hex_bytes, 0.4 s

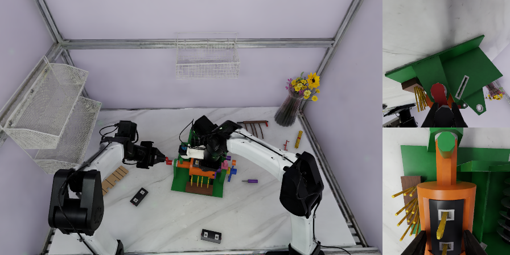R 58 753 443, -18 97 15, 15 -12 98, 44. L -118 764 473, 66 71 25, 13 -44 89, 17. Camera 878, 0 77 64, 100 0 0

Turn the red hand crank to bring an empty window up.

8007FC7FC8117F28028CD803804800800800800FFF
